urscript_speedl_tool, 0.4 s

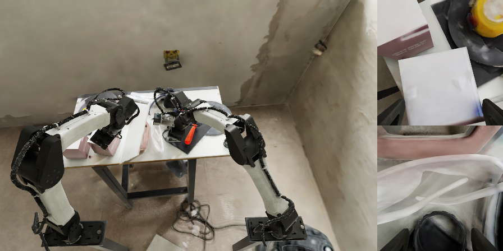R -82 842 530, -56 83 0, 3 2 100, 70. L -332 760 470, -50 83 24, 43 0 90, 88. Camera 863, 1 83 56, 100 -1 0

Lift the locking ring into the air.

speedl(in_tool([0.000, -0.001, 0.000, 0.01, 0.00, 0.00]), a=5) # right
rq_move(96) # right
speedl(in_tool([0.000, 0.000, 0.000, 0.00, 0.00, 0.00]), a=5) # left
rq_move(33) # left
